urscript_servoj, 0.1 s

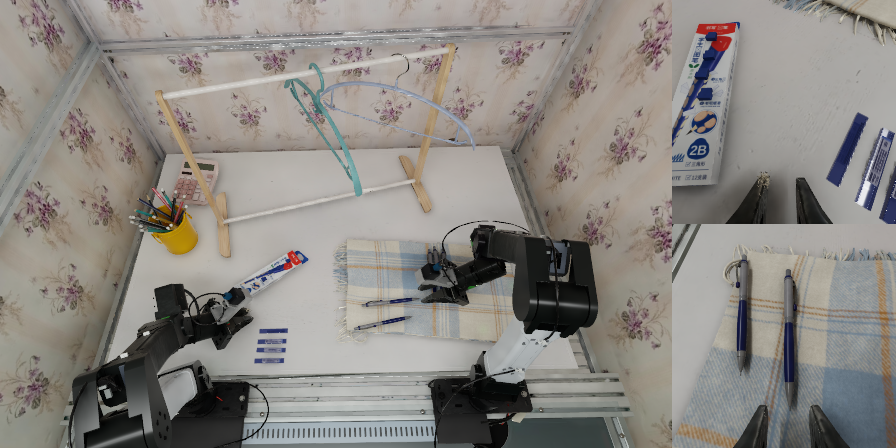R joints -7 102 48 -52 -47 -110, 226 -208 48, -10 75 -66, 99 11 -2, 30. L joints 17 64 10 -19 49 66, 184 229 32, 42 -66 -63, -84 -55 1, 21. Camera -129 -7 923, 54 1 -84, -1 -100 -2
servoj([-0.1274, 1.7737, 0.8293, -0.9143, -0.8240, -1.9210]) # right
rq_move(173) # right
servoj([0.3011, 1.1135, 0.1785, -0.3298, 0.8535, 1.1484]) # left
rq_move(197) # left

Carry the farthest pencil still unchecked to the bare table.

servoj([-0.1277, 1.7735, 0.8411, -0.9590, -0.8728, -1.9477]) # right
rq_move(172) # right
rq_move(194) # left
